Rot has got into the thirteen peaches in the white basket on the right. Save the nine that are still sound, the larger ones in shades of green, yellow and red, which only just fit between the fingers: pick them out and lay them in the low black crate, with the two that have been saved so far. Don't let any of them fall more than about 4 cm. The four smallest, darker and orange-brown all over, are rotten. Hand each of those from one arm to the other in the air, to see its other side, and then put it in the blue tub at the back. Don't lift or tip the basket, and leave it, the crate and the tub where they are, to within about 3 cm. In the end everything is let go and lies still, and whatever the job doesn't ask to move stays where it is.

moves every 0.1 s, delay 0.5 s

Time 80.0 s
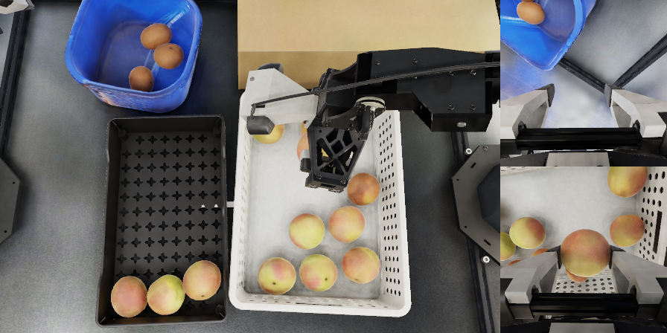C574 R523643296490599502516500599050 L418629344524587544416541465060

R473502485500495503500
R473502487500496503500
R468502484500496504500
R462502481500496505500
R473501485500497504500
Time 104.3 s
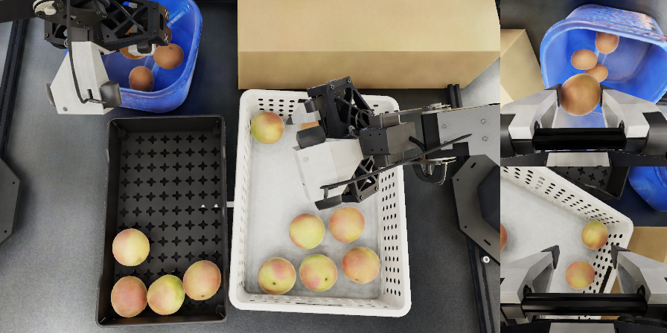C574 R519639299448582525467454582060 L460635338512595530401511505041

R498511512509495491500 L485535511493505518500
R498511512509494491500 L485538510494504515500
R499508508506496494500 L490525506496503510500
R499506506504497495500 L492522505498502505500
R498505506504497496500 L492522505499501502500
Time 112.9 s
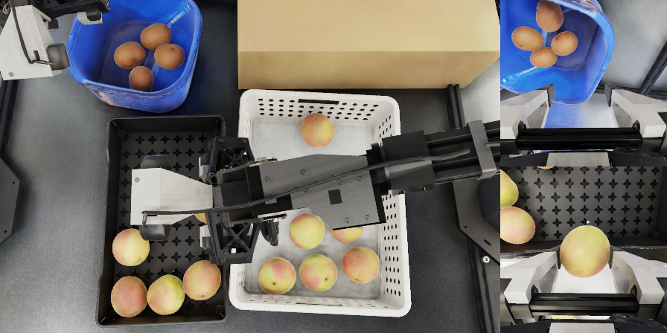C574 R486645276470595510504490599051 L438633344506595529401510490060

R478508480491521497500 L480502499501491493500
R482513483492520497500 L481502499501491492500
R487518490492521497500 L481502499502491493500
R491520493493521497500 L481502499502492493500
R494521497495515499500 L483504499501493494500
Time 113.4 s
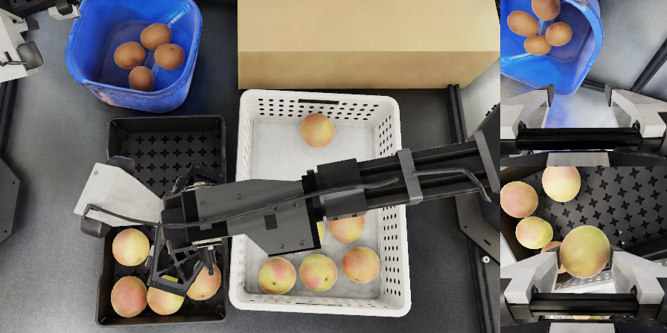C574 R476646266477597504536505593051 L431631344514593534404521481060

R496519500497509500500 L485504499500494495500
R497515501498506501500 L488504499500495496500
R499513502499505500500 L490505499500495497500
R500512503 L491506499500496497500
R500509503 L491506499499496498500
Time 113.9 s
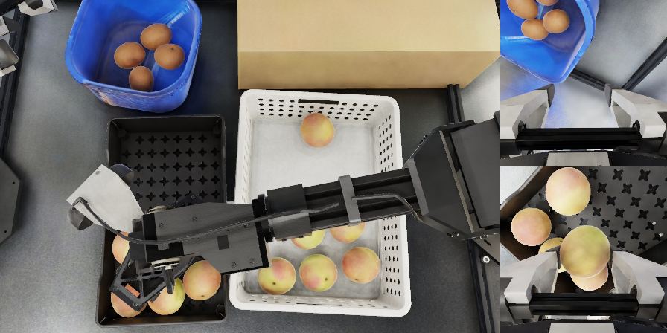C574 R471657261484599500563511577051 L425629344521589540410533472060

R500508503 L492505499499496498500
R500507503 L492505499499496498500
R500508503 L492505499500496498500
R501509503 L492506499500496498500
R501508503 L494506500499497499500
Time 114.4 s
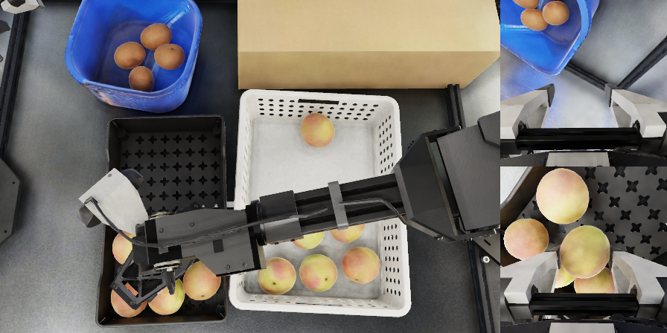C574 R471663260483599499567512574051 L421629344524587543413539469060

R501504502500500499514 L495507500498498499500
R500500501500500499511 L495507500
R500499502500501500508 L496506500
L496507499
R499498501 L497507499
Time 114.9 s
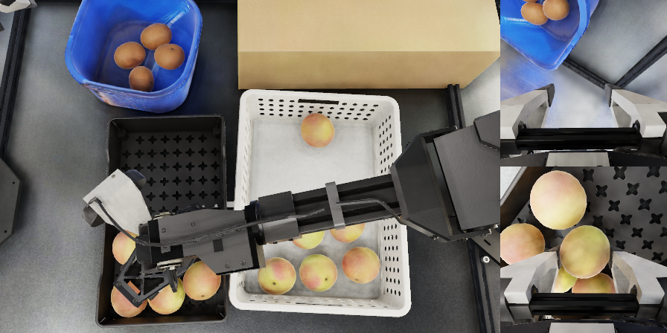C574 R471666261483598499567513573051 L420628344525586545415542467060

L498505500
L498504499
R499498501 L499502500
R500499501
hold
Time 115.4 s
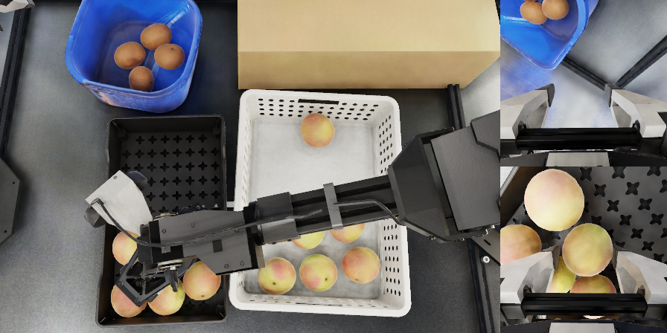C574 R471667261483599499567512573060 L419629344525586544416542466060

R500498502
R500499500
hold
hold
hold
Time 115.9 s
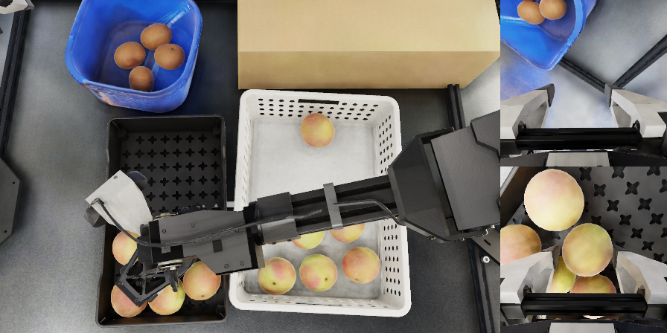C574 R471667261483599499567512573060 L418630344525587544416542465060

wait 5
R502484501
R505471501
R508451502500497499500
R510436502500494499500
R519444503501492499500
R527458505501492500500
R532472506501492499500
R537484507501492498500
R540492508501492498500
R541496509501493498500
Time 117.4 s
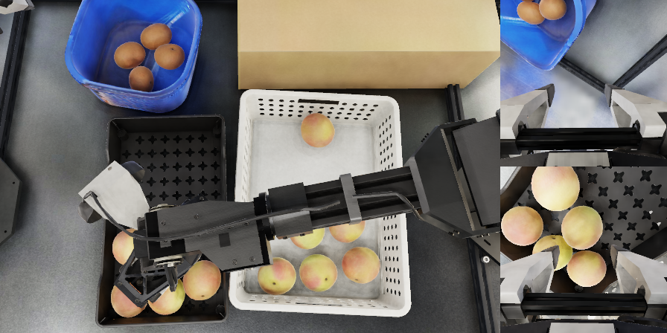C574 R476651262487599499564509576060 L418630344525587544416542465060

R541497510501493498500
R541497510501493497500
R541498511501493497500
R542500511501493497500
R542501511500493497500
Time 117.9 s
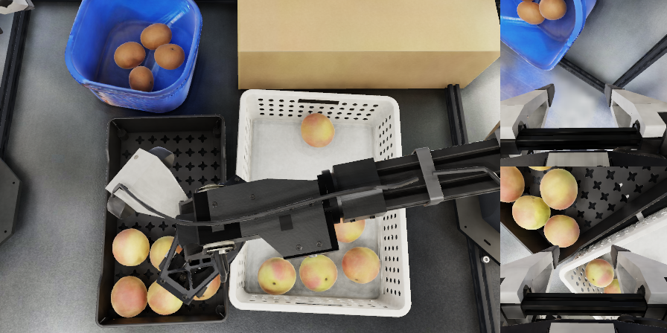C574 R492643264490600500555506583060 L418630344525587544416542465060

R542501511500494496500
R539511510500495496500
R533519507501495496500
R527521506501495497500
R521520505500496497500
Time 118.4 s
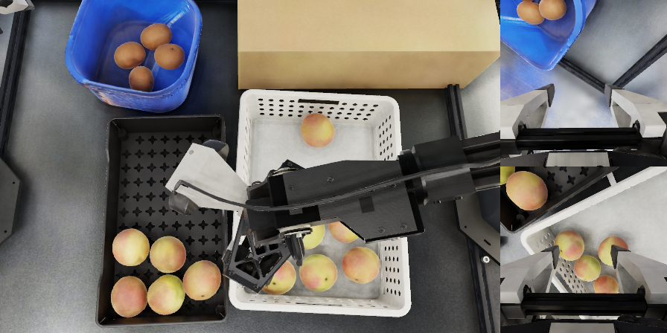C574 R510642268494600500545503589060 L418630344525587544416541465060

R513519503
R507520503
R504518502
R503517501
R502517501
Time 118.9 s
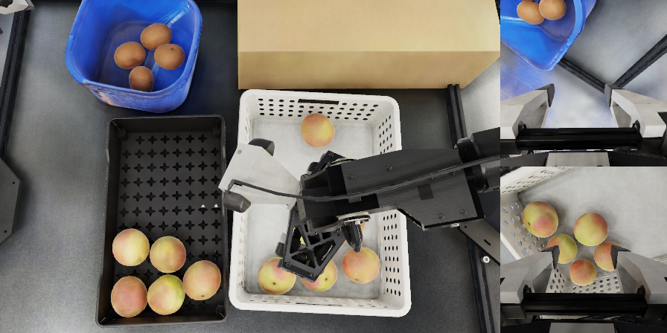C574 R524646270497600501539501592060 L418630344525587544416541465060

R503519501
R504519501
R504519501500500497500
R504516502500500497500
R504513501500499497500
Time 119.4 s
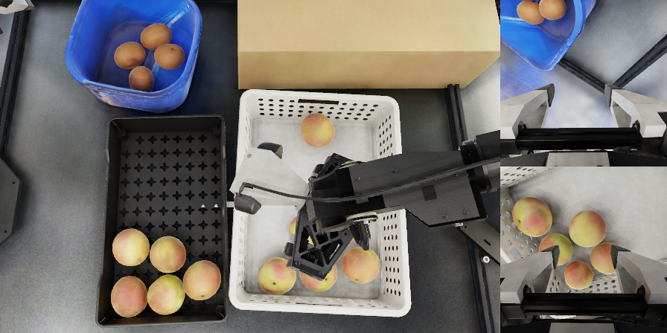C574 R525650271496600500539501592060 L418630344525587544416541465060

R503512501500500497500
R503511502500500497500
R503511501500500497500
R503511501500500496500
R503508501
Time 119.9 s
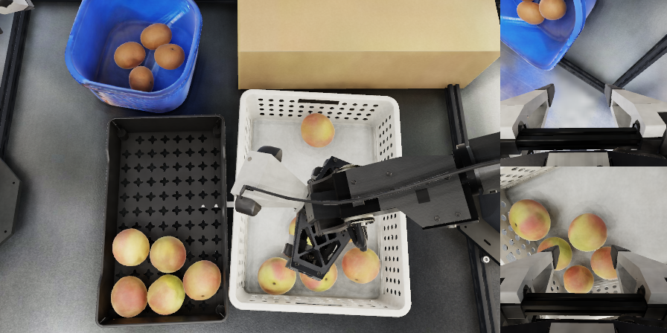C574 R525652271495600500538502592060 L418630344525587544416541465060

R502504501
hold
hold
hold
hold
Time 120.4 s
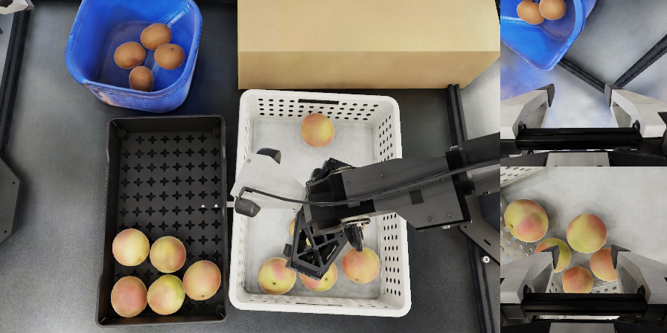C574 R525655271498600500539501592060 L418630344525587544416541465060

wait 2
R501512500
R501524500
R501529500
R500527500
R499519500500500501494
R499514500500500501494
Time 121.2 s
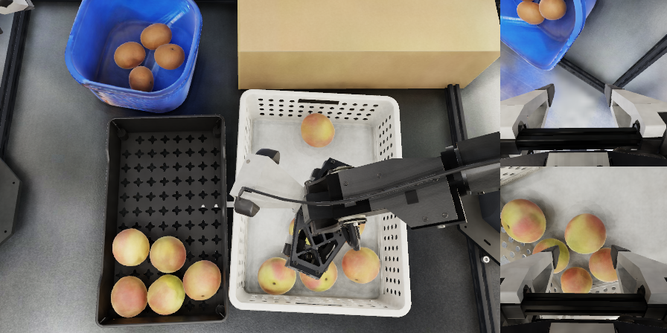C574 R526656271499600500539500592060 L418630344525587544416541465060

R498507499500500501488
R499503500501500501488
R499501500501499501488
R499500500500500501488
R498492499500500500488
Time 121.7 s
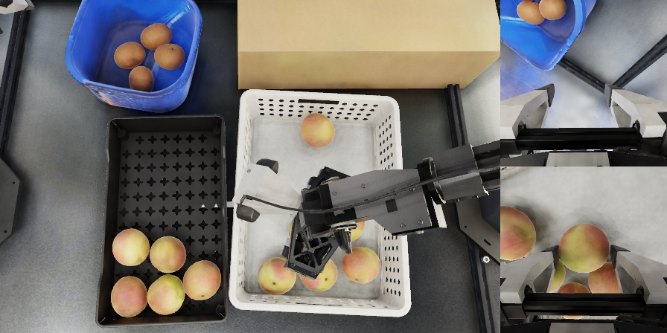C574 R526667271499600500539500592056 L418630344525587544416542465060

R496484499500500500494
R495466499500500501494
R493450498500500503494
R492438498500500504504
R493433498500500503500
